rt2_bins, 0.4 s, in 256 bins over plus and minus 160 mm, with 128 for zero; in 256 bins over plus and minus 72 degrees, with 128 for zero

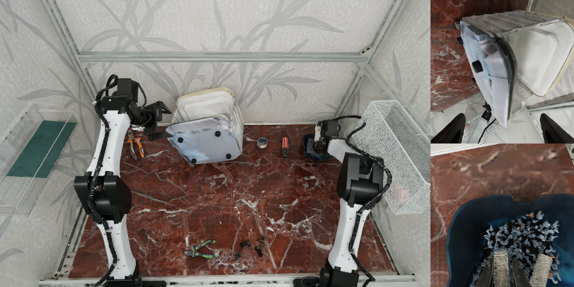R 567 -413 32, 57 -11 -81, -19 -98 -1, 19. L 488 207 281, 42 -60 -68, 88 7 48, 81. Camera -119 48 904, 64 -1 -77, -1 -100 0

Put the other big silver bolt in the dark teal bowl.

0 128 128 128 128 128 128 157 127 128 128 128 128 128 36
